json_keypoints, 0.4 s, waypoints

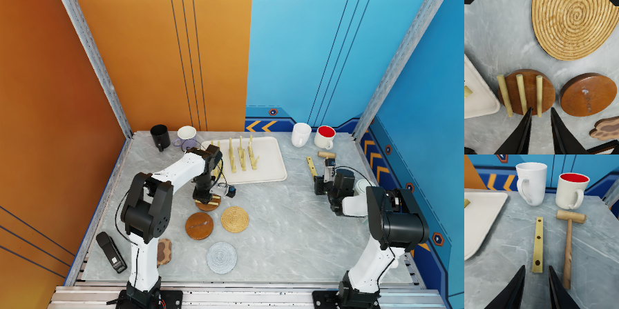R 450 -319 43, 85 7 -52, 8 -100 0, 34. L 341 151 55, -1 0 -100, -99 15 1, 29. Camera -129 51 874, 65 0 -76, 0 -100 0
{"right": {"points": [347.8, -327.2, 104.8, 447.9, -292.1, 42.6, 452.2, -345.4, 42.5]}, "left": {"points": [342.5, 150.6, 174.9, 317.0, 154.5, 55.2, 365.0, 147.3, 54.6]}}

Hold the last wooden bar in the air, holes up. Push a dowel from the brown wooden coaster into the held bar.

{"right": {"points": [358.4, -323.2, 84.2, 458.9, -288.5, 22.4, 463.2, -341.9, 22.7]}, "left": {"points": [346.2, 152.5, 150.0, 321.3, 155.6, 30.2, 369.1, 148.5, 29.8]}}
